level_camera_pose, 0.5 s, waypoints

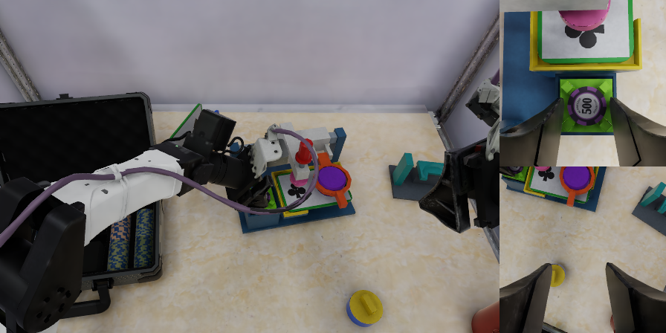R 274 398 263, -33 63 71, 90 -1 43, 52. L 37 619 403, 78 60 18, 21 2 -98, 46. Camera 719, 1 79 61, 100 -2 0
R569600316467563571590499543052 L509655351578560518521502402046

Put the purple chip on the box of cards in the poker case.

R569600316467563570590499543051 L509653351578560517521501402000
